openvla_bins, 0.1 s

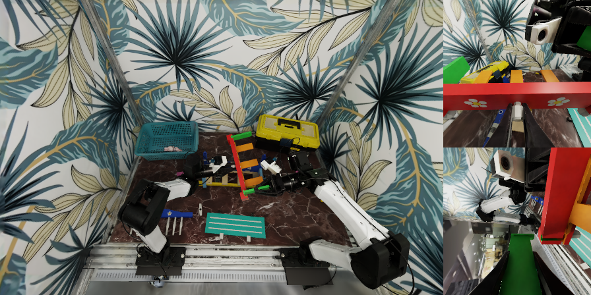R 136 161 665, -96 26 9, 20 42 89, 37. L 50 87 795, 98 -13 15, 19 88 -44, 17. Camera 893, 2 -63 -78

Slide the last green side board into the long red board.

129 128 129 128 128 128 0 128 128 128 128 128 128 0
